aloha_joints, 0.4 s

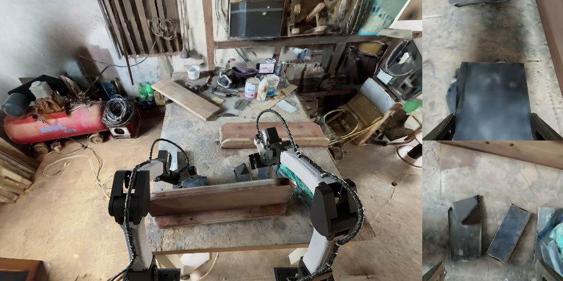R joints 14 106 87 -44 0 1, 439 -171 130, 42 11 -90, 22 -97 -1, 93. L joints -1 118 73 -38 45 80, 381 151 37, 8 -71 -70, -100 -9 -1, 81. Camera -83 42 872, 67 1 -75, 0 -100 -2
[-0.024, 2.053, 1.273, -0.661, 0.784, 1.402, 0.87, 0.248, 1.858, 1.510, -0.770, -0.001, 0.018, 1.00]

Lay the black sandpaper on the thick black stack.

[-0.020, 2.085, 1.288, -0.677, 0.788, 1.420, 1.00, 0.386, 2.076, 1.460, -0.451, 0.060, 0.112, 1.00]
